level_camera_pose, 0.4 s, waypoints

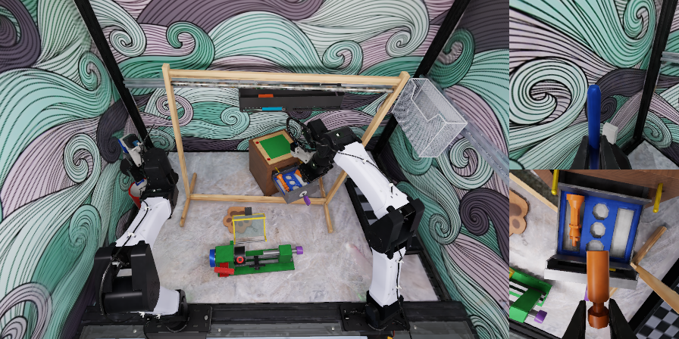R 184 655 520, -12 96 26, 82 -5 57, 18. L -401 543 526, -83 -1 56, 56 0 83, 9. Camera 888, 0 76 65, 100 0 0
R546664380488596526582495557018 L400636381417499556556500583009

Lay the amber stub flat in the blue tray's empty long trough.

R548674390493594533590492543013 L400636381417499556556500583000
